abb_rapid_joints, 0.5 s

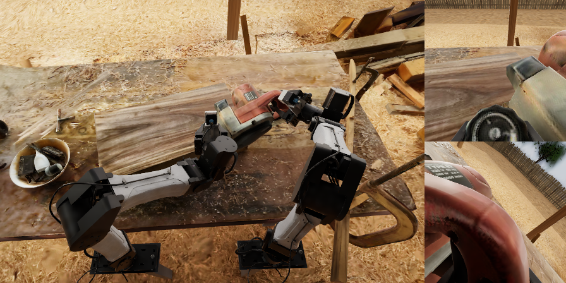R joints -27 99 66 2 -66 -63, 445 -283 225, 73 66 -20, 64 -54 54, 58. L joints -57 94 57 13 -56 -20, 350 -49 210, 97 2 -23, 2 -100 -2, 50. Camera -101 -49 826, 54 -1 -84, -3 -100 -1
T_ROB_R: MoveAbsJ [-26.8,98.7,65.9,1.7,-65.9,-62.7], vmax, fine, tool0;
T_ROB_R: g_MoveTo 58.4;
T_ROB_L: MoveAbsJ [-56.9,94.2,56.6,13.2,-55.7,-19.7], vmax, fine, tool0;
T_ROB_L: g_MoveTo 50.1;

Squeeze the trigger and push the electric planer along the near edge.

T_ROB_R: MoveAbsJ [-22.1,94.5,60.8,3.8,-67.1,-58.4], vmax, fine, tool0;
T_ROB_R: g_MoveTo 53.4;
T_ROB_L: MoveAbsJ [-54.1,91.1,52.0,9.9,-59.4,-18.3], vmax, fine, tool0;
T_ROB_L: g_MoveTo 7.7;
